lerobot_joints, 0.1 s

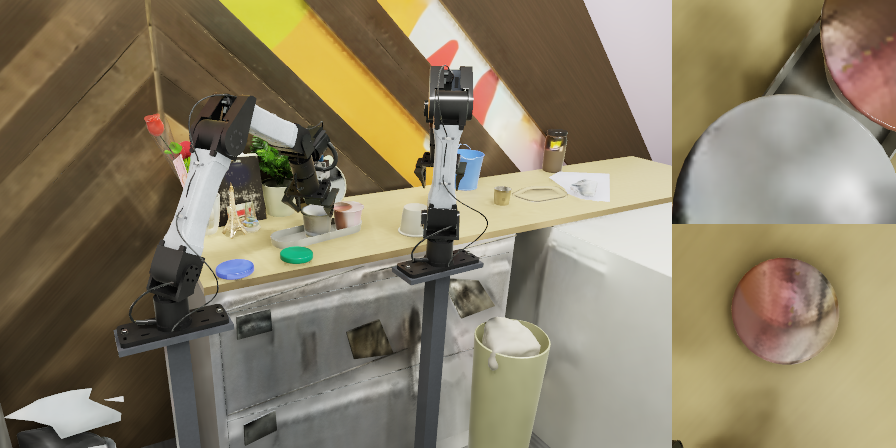R joints -34 86 63 -51 5 11, 253 -500 108, 18 -23 -96, -72 -70 3, 91. L joints -57 122 97 -36 -5 -8, 295 -121 78, 34 -35 -88, -74 -68 -1, 91. Camera -939 439 555, 83 -42 -36, -45 -89 0
{"right_j1.pos": -34.1, "right_j2.pos": 85.7, "right_j3.pos": 62.7, "right_j4.pos": -50.9, "right_j5.pos": 5.0, "right_j6.pos": 10.8, "right_grip.pos": 99, "left_j1.pos": -57.2, "left_j2.pos": 122.0, "left_j3.pos": 96.7, "left_j4.pos": -36.3, "left_j5.pos": -5.4, "left_j6.pos": -8.5, "left_grip.pos": 99}

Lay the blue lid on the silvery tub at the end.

{"right_j1.pos": -36.7, "right_j2.pos": 91.7, "right_j3.pos": 63.8, "right_j4.pos": -46.2, "right_j5.pos": 3.1, "right_j6.pos": 9.7, "right_grip.pos": 100, "left_j1.pos": -56.6, "left_j2.pos": 113.5, "left_j3.pos": 99.2, "left_j4.pos": -45.5, "left_j5.pos": -5.4, "left_j6.pos": -8.3, "left_grip.pos": 100}
